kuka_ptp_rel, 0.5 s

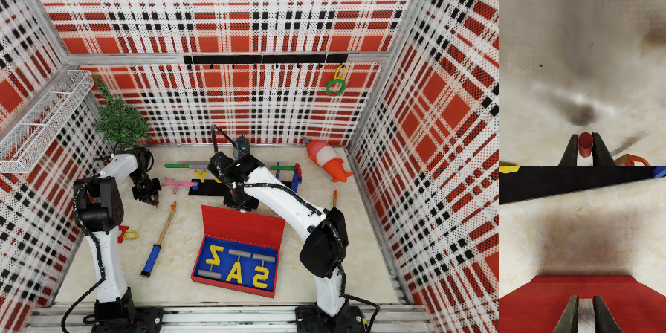R joints 45 111 111 -82 11 56, 295 -48 194, 24 -4 -97, -19 -98 -1, 14. L joints 4 131 105 -69 5 -21, 417 321 27, -8 -10 -99, 44 -90 5, 13. Camera -124 -61 882, 65 -1 -76, -1 -100 0

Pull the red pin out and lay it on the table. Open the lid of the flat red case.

R: GRIP(9.9)
L: PTP_REL {A1 -0.11, A2 -0.06, A3 -0.22, A4 0.35, A5 0.03, A6 -0.06}
L: GRIP(8.2)
